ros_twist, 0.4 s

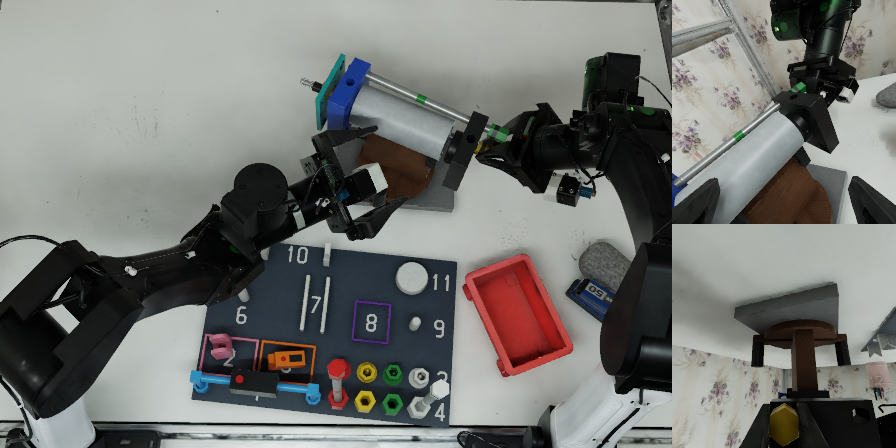R 402 -235 122, 28 65 -71, -91 41 2, 17. L 350 -85 179, 49 -87 -8, -81 -42 -42, 90. Camera -23 -23 990, 34 0 -94, 1 -100 1

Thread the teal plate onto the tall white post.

right_twist: {linear: {x: 0.000, y: 0.001, z: 0.001}, angular: {x: 0.00, y: 0.00, z: 0.00}}
right_gripper: {position: 0.000}
left_twist: {linear: {x: -0.009, y: 0.044, z: 0.013}, angular: {x: -0.30, y: 0.64, z: -0.01}}
left_gripper: {position: 0.090}
